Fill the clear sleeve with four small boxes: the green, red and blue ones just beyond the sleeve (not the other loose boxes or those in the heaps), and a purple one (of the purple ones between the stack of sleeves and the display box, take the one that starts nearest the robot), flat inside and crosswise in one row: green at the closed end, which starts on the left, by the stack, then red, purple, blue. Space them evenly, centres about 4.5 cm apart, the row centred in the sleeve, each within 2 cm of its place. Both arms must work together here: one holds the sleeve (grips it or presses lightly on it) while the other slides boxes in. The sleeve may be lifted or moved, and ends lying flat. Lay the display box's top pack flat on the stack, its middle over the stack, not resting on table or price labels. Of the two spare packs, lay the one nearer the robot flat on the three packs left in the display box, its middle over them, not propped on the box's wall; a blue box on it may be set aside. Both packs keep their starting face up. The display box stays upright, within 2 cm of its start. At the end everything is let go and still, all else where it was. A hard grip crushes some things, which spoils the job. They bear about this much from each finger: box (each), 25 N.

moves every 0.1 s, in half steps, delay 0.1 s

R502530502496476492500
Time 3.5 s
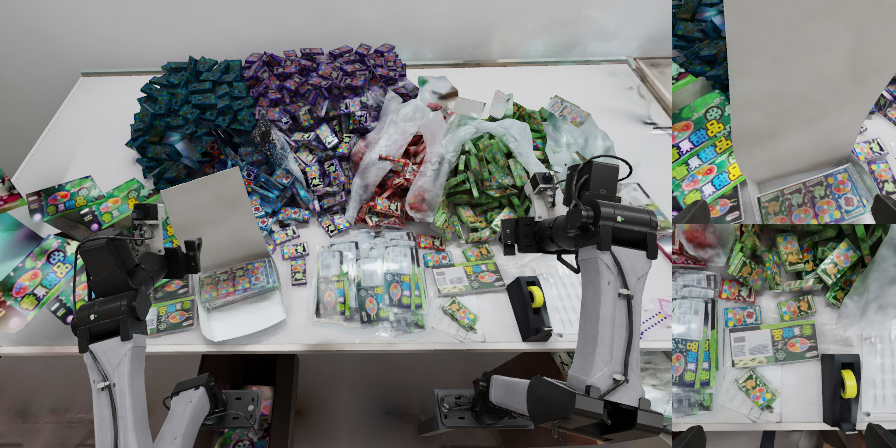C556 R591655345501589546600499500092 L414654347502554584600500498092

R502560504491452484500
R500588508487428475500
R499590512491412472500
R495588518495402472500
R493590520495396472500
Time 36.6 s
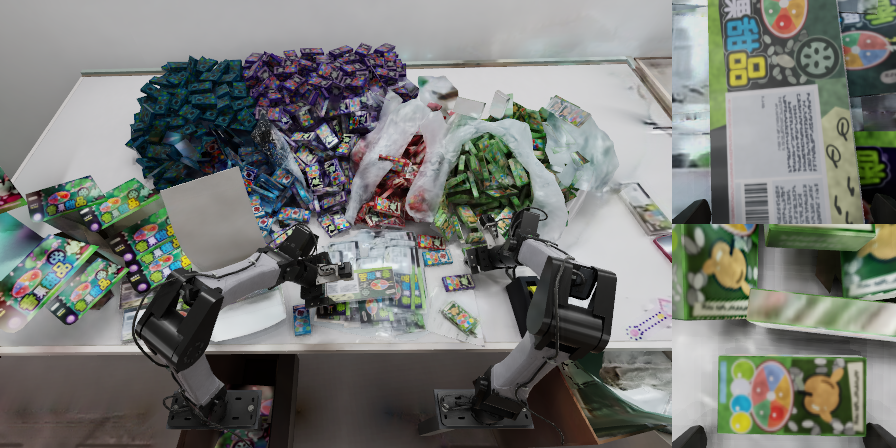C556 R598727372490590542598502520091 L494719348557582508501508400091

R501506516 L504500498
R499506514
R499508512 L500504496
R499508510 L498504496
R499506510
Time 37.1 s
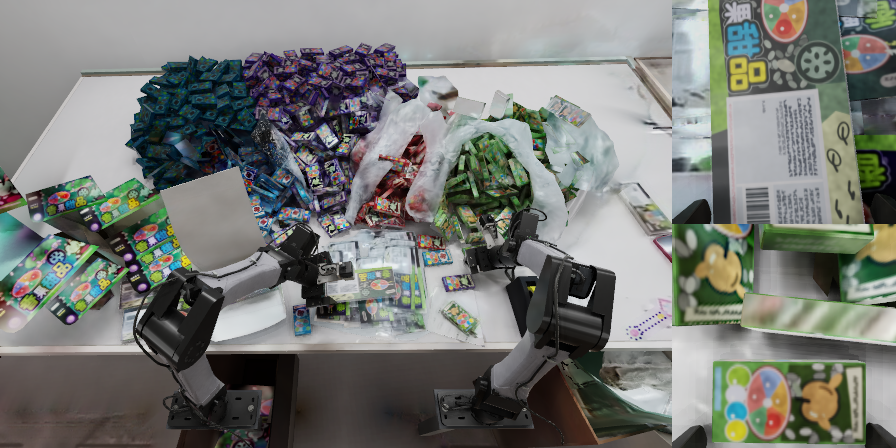C556 R599728373491590543598501520092 L494719348557582507501508400091

R500502506
R500500504
hold
hold
hold
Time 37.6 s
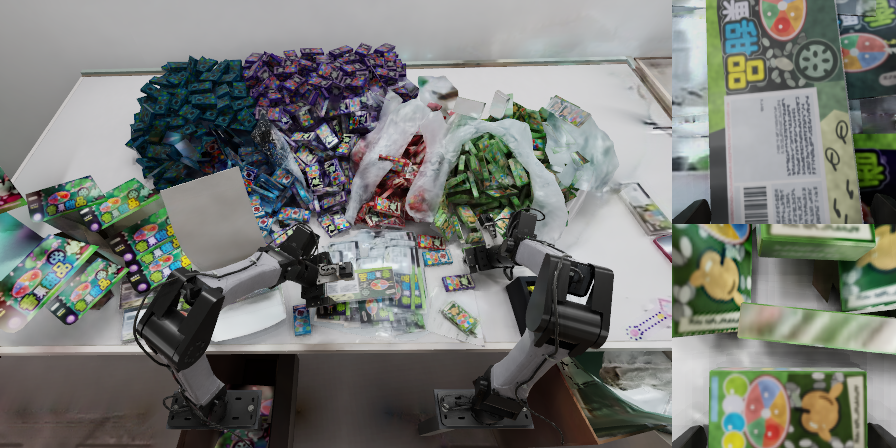C556 R598728374491590544598500520092 L494719348557582507501508400091

R500500500498500502485 L490500509500496500500
R500500500498500500485 L479500521500492500500
R498500500498500502492 L479500519500492500500
L483500515500494500500
L490508509498496502500
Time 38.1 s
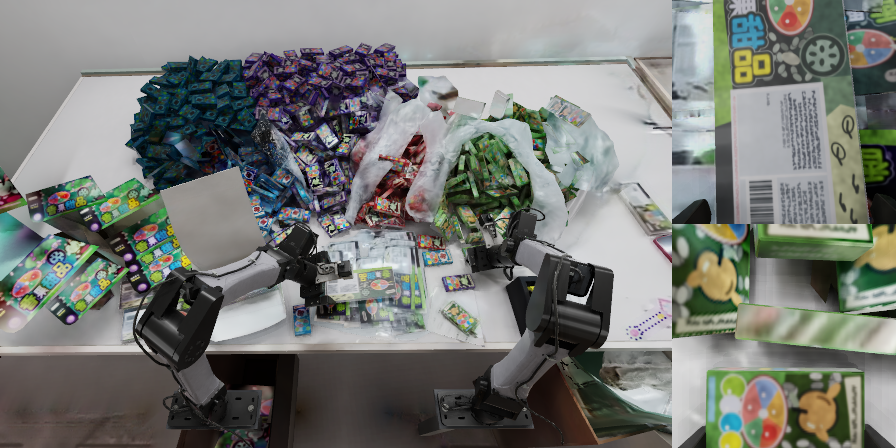C556 R599728374491590544598500520080 L493719349557582508502508400091

L492516508496496504500
R498500500498500502507 L492516508496496502500
L492508508
L494500508
L494498510
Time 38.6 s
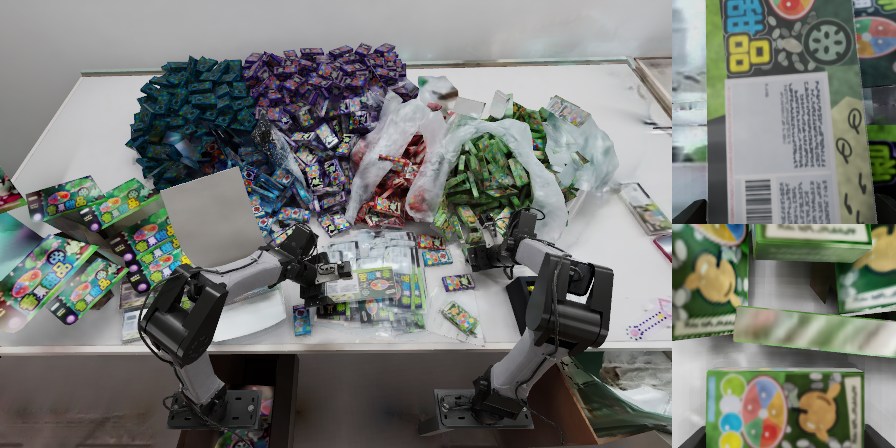C556 R599728374491590543598500519080 L493722349556583506503506400091

L494498510
L494498510
L494498508
L496498506
hold
hold
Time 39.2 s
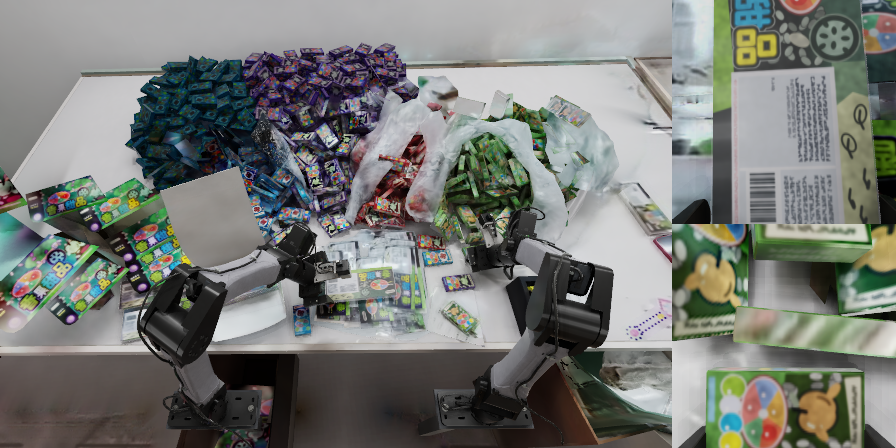C556 R599728374491590543598500519080 L492722349556583507504506400091

hold
hold
L502498500500500500487
L502498500500500500487
L502498502500500500491
L502498500500500500492
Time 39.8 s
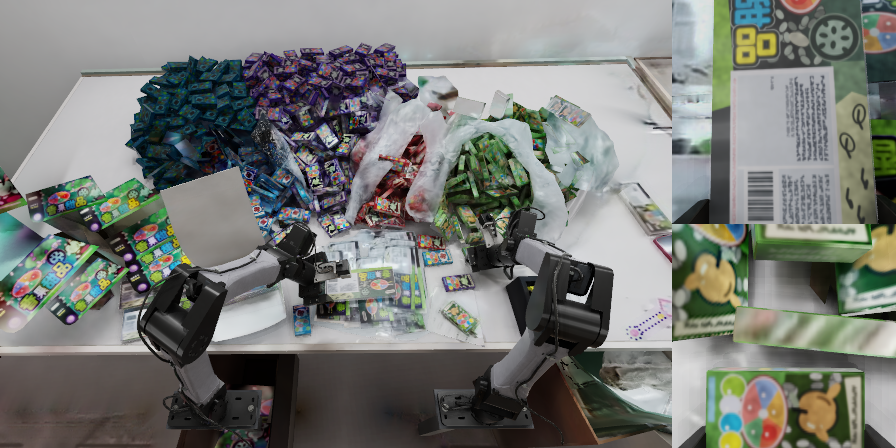C556 R599728374491590543598500519080 L492722349556583507504506400087

L502498500500500500492
hold
hold
hold
hold
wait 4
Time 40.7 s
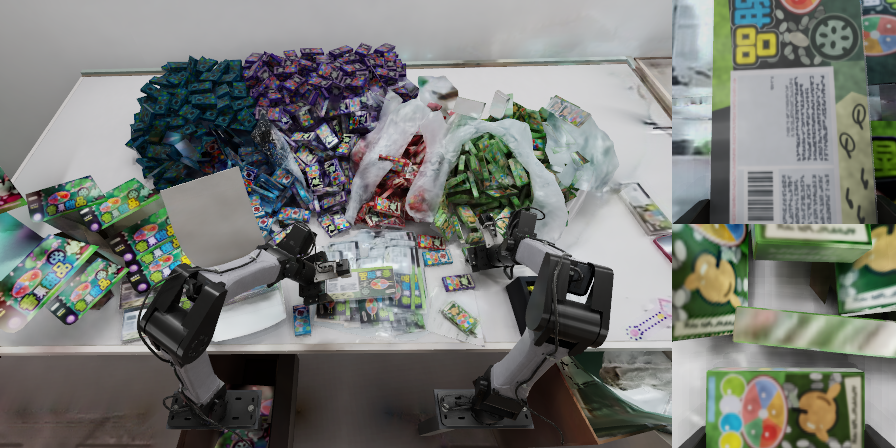C556 R599728374491590543598500519080 L492721350556583507504506400087

R498484498 L500488498
R498470496 L500476498
R502450496 L507472484500488500490
R508430496 L516474469498478502490
R496420494506488496500 L516478459500466502490
R482412495512478495500 L518482453500460502490
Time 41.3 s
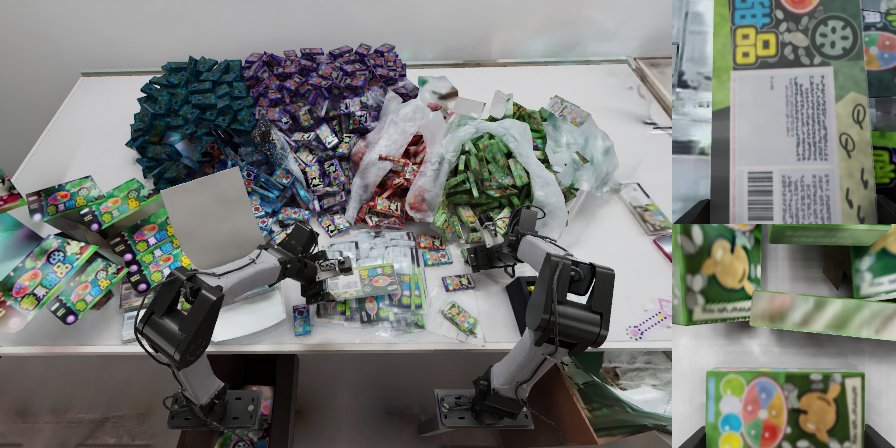C556 R597726372488592538598505520080 L494719348555583509510504401086

R460424498514450493500 L514488463502454502490
R438442499514424493500 L513488473504450500490
R426458500512406493500 L513488479506448498490
R422466496512398493500 L511486479506446498490
R422476494512396495500 L506486494508458496490
